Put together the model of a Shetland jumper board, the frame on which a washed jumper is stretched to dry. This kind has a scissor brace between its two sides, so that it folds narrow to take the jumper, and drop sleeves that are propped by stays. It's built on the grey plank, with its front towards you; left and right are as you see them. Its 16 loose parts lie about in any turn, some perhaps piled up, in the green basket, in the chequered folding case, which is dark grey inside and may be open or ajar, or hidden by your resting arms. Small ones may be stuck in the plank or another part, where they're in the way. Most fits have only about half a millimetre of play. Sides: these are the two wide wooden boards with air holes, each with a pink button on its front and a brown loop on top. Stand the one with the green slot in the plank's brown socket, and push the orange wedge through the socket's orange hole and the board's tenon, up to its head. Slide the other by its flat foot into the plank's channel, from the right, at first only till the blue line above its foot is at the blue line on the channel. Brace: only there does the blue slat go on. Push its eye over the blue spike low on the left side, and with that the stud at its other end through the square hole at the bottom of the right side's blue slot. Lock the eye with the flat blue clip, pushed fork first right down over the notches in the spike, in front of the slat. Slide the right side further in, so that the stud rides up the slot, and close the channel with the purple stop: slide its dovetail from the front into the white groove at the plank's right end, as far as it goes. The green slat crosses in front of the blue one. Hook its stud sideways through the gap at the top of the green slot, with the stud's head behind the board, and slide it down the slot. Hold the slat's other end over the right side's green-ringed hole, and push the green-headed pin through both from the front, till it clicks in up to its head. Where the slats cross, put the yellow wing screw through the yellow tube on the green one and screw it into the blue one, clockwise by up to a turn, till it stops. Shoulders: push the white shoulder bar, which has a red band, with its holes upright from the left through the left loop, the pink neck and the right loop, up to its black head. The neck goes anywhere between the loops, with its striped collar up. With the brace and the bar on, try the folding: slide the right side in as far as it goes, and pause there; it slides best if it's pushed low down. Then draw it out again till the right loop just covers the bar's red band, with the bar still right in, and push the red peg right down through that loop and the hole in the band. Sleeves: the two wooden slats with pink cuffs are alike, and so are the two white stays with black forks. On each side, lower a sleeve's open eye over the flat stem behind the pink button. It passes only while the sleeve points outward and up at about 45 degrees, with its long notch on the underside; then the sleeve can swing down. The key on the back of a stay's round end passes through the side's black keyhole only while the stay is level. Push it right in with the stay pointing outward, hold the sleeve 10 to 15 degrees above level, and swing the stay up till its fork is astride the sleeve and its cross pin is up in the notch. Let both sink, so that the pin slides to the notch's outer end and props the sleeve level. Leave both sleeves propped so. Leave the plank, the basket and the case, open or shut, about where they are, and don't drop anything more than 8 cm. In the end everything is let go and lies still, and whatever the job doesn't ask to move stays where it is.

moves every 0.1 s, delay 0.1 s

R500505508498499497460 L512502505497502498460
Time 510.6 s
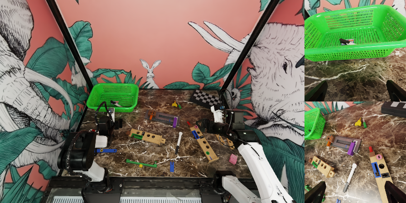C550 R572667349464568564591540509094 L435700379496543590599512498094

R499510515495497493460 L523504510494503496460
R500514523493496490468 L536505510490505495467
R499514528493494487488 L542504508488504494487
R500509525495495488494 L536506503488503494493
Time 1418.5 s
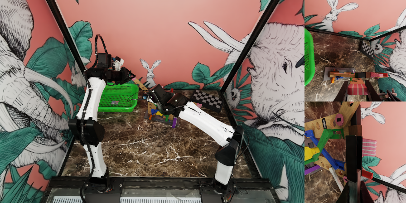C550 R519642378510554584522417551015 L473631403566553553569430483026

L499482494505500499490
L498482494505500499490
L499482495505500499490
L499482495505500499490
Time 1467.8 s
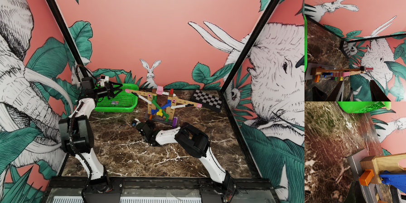C550 R493711380493544589546422542000 L454647400585515550522403492042

R506501504500502498500
R505501503
R502500501
hold
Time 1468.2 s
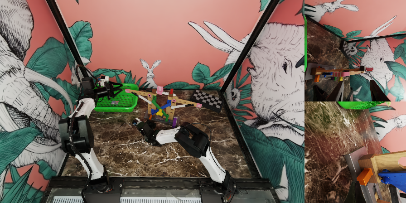C550 R494712382495544590546421541000 L454647400585515550522403492042

hold
hold
R498498501
R498498501
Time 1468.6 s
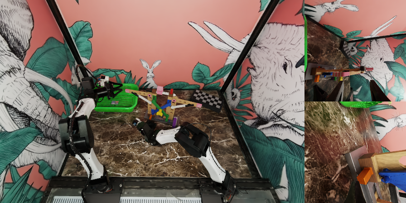C550 R495712381496544590546421541000 L454647400585515550522403492042

R498498500
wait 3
R500500502
R501501504
R501501505
R501500507
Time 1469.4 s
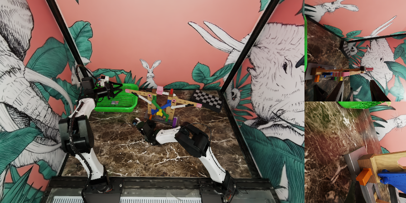C550 R495712382496544590545421541000 L454647400585515550522403492042

R501500507
R500500507
R499500505
R498499504
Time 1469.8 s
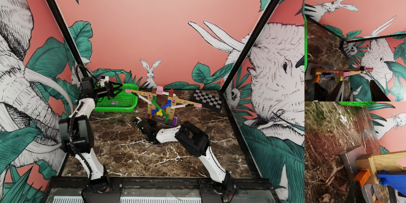C550 R496712384497544590545420540000 L454647400585515550522403492042

R498499504
R498500505
R498499505
R497499504
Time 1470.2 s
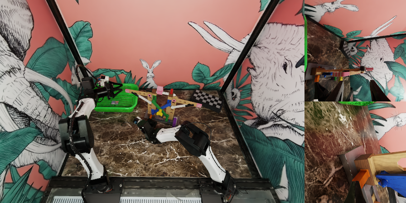C550 R496712384497544590545420541000 L454647400585515550522403492042

R497500503
R497500503
R498500503
R498499503
R498499503
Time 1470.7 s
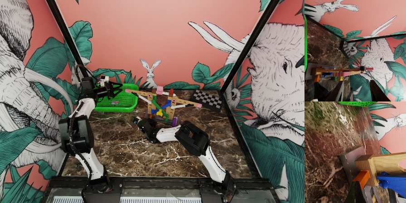C550 R496712385497545589545421541000 L454647400585515550522403492042

R499499502
R499498502
R500498502
R501498502
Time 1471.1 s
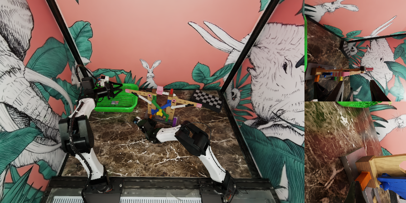C550 R495712385495545589545421542000 L454647400585515550522403492042

R501498502
R501498502
R501498501
R501498501
R501499501
R501499501
R501499502
R501499502
R501499502
R501499502
R498500494
R495501486500500500500
R496499482
R496497478500500498500
R502493477500500496500
R506489475500499494500
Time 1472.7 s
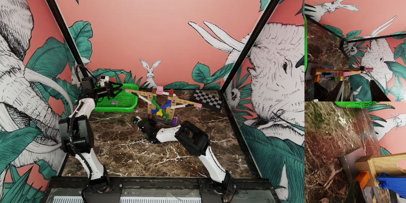C550 R495711384496544590546421540000 L454647400585515550522403492042

R515480473500499491500
R521468473501500489500
R529464471502502485500
R534468469502504482500
